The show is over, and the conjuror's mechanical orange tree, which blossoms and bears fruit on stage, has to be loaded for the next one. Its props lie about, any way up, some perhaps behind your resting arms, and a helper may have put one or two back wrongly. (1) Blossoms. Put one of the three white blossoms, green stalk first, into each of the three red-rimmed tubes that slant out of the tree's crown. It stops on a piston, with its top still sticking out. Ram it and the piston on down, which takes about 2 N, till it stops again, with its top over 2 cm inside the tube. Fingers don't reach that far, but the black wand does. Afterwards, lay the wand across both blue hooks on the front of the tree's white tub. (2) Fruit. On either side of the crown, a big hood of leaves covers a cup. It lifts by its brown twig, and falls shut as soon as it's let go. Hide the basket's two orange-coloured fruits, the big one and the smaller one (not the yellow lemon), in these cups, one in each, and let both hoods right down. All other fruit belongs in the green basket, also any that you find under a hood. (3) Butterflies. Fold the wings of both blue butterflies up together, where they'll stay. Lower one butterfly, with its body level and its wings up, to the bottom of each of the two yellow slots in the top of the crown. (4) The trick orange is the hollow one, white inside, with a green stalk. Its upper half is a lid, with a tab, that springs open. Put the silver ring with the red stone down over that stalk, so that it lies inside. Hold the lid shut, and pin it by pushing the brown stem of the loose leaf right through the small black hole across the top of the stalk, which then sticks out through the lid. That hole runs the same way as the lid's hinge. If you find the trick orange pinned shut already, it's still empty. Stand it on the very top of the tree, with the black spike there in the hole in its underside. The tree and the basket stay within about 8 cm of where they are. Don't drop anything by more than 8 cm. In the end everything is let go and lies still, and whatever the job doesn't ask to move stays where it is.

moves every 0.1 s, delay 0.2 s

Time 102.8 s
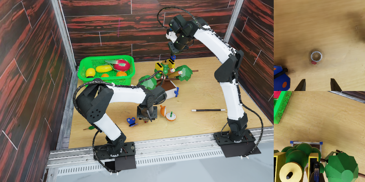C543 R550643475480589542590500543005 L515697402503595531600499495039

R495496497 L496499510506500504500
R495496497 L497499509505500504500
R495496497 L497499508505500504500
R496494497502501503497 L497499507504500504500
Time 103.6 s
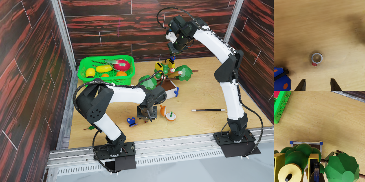C543 R550644475481589541590500543005 L515696402502595532600500495039

R496492496502501503497 L497500506504500503500
R496492497502501503497 L497500506504500503500
R496492496502501503497 L498500505503500503500
R496492496502501503497 L498500504502500503500
R496492497502501503497 L498500504502500503500
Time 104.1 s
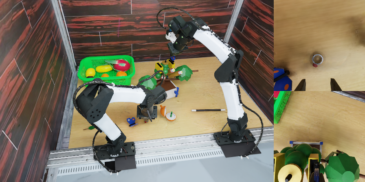C543 R550644475481589541590500543005 L514696403501594534600500495039

R496492497502501503497 L498500504502500503500
R496492497502501503497 L498500504502500503500
R496492497502501503497 L498500504502500503500
R496492497502501503497 L498500504502500503500
R496492497502501503497 L499500503
R497492497 L500499503
R499493498 L501499502
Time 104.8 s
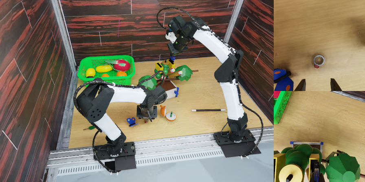C543 R549644475480589542591501542005 L514697404499594535600503495039

R501493498 L501498502
R501493498 L502498502
R501493498 L502499501
R501493498 L502498501
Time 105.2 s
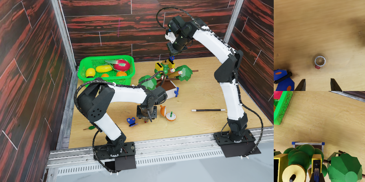C543 R548644475480588542591501542005 L514697404498594535600504495039

R501493498 L502498501
R501493498 L502498502
R501493498 L501498502
R502494498 L501498502
R502496499 L502498502
L502498502
L501498502
L501498502
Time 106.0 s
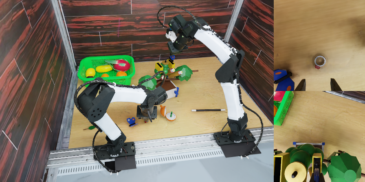C543 R549642474479588543591502542005 L514697404498594535600504495039

L502498502
R500507501499500499497 L502498502
R500512501498500498497 L501498502
R500510501 L501498502
R500509501498500499497 L501498502
R500509502498500499497 L502498502
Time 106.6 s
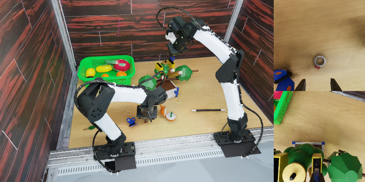C543 R549645474480589541591501542005 L514697404498594535600504495039

R500512501497500498497 L502498502
R500510501 L502498502
R500512501497500499497 L502498502
R500515502497500498497 L501498502
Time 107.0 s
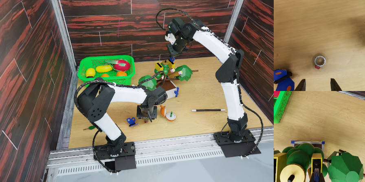C543 R549645474480589541591501542005 L514697404498594535600504495039

R500517502496500498497 L502498502
R499513502497500499497 L501498501
R499511502 L501499501
R500510502 L501499501
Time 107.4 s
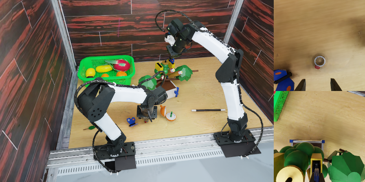C543 R549648474481590540591500542005 L514697404498594535600504495039

R500508502 L501499501
R500506502
R500506502 L501499501
R500506502
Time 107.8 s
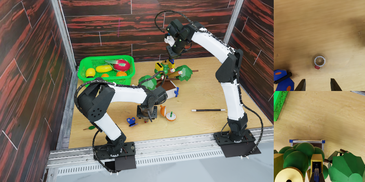C543 R548649474481590539591501542005 L514696404499594535600503495039

R500506502
R500506502 L501499501
R500507502
R500506502
R500506502
R500506502
R500507502
R500506502
R500506501
R500506502
R500506502
R500506502
R500506502
R500506502
R500506501
R499506501
R499506501
R499508501498499499497
R499511500497499499497
R499511500497499498497
R499510501497500498497
R500507501498500499497
R500502501
R501500500
hold
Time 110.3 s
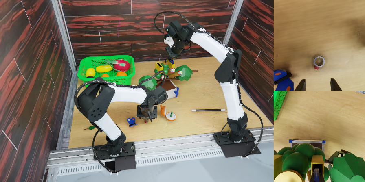C543 R548650475482591538591500542005 L514696404499594535600503495039

R501503499
R501504499
R501504499
R501504499
R501504499
R501504499
R501504499
R501504499
R501504499
R501504499
R501504499
R501506498
R502509497499499498497
R502508497
R501502499
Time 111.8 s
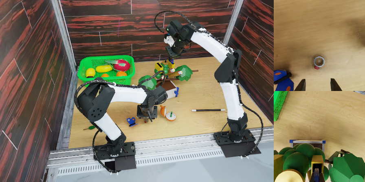C543 R548651474483591537591500542005 L514696404499594535600503495039

R500497499
R499494500501500501497
R499494500
R499494500
R499494500
R499494500
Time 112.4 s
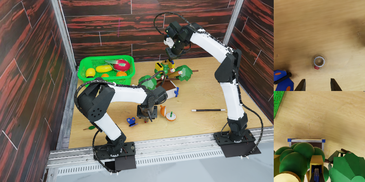C543 R549652475483591537591500542004 L514696404499594535600503495039

R500495500
hold
hold
hold
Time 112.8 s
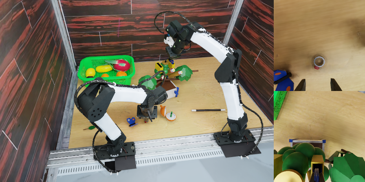C543 R548650475482591538591501542004 L514696404499594535600503495039

R500500500500500500514 L501513505500503500500
R500500500500500500511 L502524508500505500500
R500500500500500500507 L501526507500505500500
R501491499504500501500 L499527505499505500500
R501484498507500502500 L501522505499504499500
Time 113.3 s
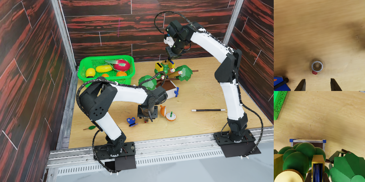C543 R548650474482591537591501542015 L514701406499593536600504493039

R502479498509500503500 L502522504499503499500
R503478499509501503500 L501518500498503499500
R502475499509500503500 L501512498498503499500
R501479499509500503500 L500507497498502499500
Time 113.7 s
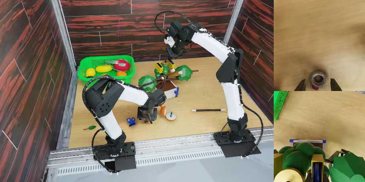C543 R549648474480589540591502542015 L515705409499593537600504492039

R501483499508500502500 L499507495497502499500
R502483498508500502500 L498508494497501500500
R501481499508500502500 L497508494496501500500
R501481499508500502500 L497508493496501500500
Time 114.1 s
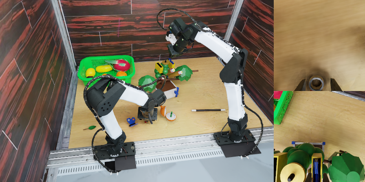C543 R549645474478587544591502542015 L515705409501592538600503491039

R501482499508500502500 L497508493496501500500
R501486499507500501500 L497508493496502501500
R501488499505500500500 L497508493497502501500
R500490500505500500500 L497508493497502501500
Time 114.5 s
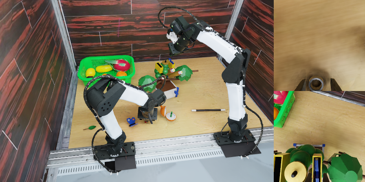C543 R549642474476585547591502542015 L515705409501592538600503491039

R500491500504500500500 L497507493497501500500
R500491500504500500500 L497507493497501500500
R500491500504500500500 L497507493497501500500
R500491499504500500500 L497508493497501501500
R500491500504500500500 L497508493497501501500
R501491500504500500500 L497507494497501500500
